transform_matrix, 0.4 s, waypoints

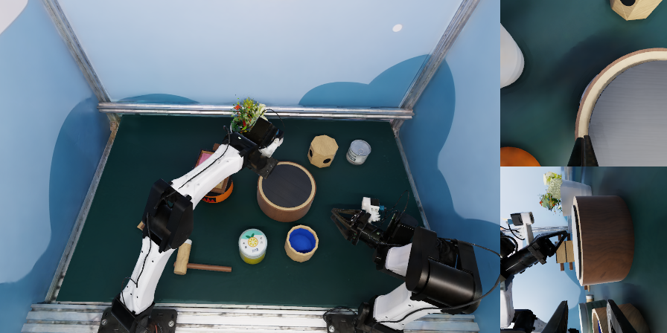R 298 -251 91, 61 78 -16, -10 -12 -99, 36. L 456 -35 114, 37 -30 -88, -61 -79 1, 0. Camera -80 7 901, 56 1 -83, 3 -100 1
right matrix: 0.789 -0.099 0.606 0.298 -0.614 -0.125 0.780 -0.251 -0.002 -0.987 -0.159 0.091; gripper: 0.036
left matrix: 0.697 -0.613 0.371 0.456 -0.536 -0.790 -0.298 -0.035 0.476 0.009 -0.879 0.114; gripper: 0.000

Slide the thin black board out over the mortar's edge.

right matrix: 0.790 -0.097 0.606 0.298 -0.613 -0.127 0.780 -0.251 0.001 -0.987 -0.159 0.091; gripper: 0.035
left matrix: 0.705 -0.611 0.361 0.452 -0.543 -0.792 -0.280 -0.030 0.457 0.001 -0.890 0.102
